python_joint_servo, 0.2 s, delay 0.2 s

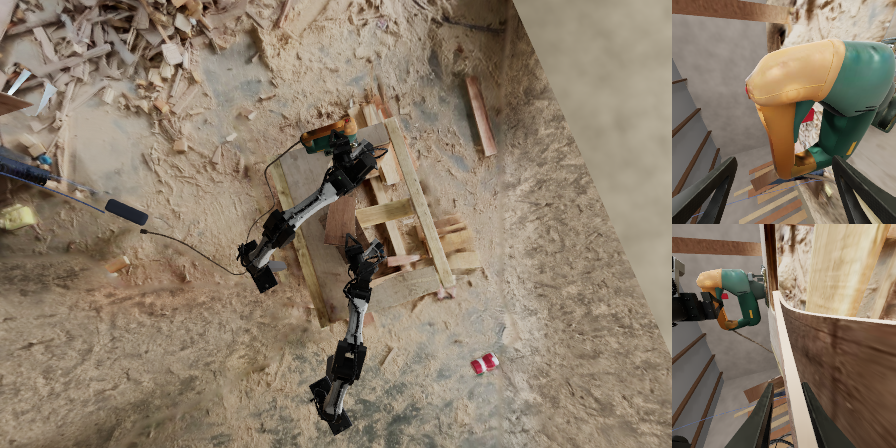R joints 48 142 98 24 -30 81, 379 228 779, 18 94 -30, -9 -29 -95, 28. L joints 9 126 117 -40 -64 46, 492 543 944, 14 94 -33, -7 -32 -95, 94. Camera 280 156 2164, 6 10 -99, 88 -48 0
right.servo_j([0.830, 2.470, 1.705, 0.415, -0.521, 1.418])
right.gripper.move(0.028)
left.servo_j([0.162, 2.196, 2.042, -0.693, -1.125, 0.798])
left.gripper.move(0.094)

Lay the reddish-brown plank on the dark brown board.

right.servo_j([0.853, 2.499, 1.943, -0.050, -0.442, 1.295])
right.gripper.move(0.040)
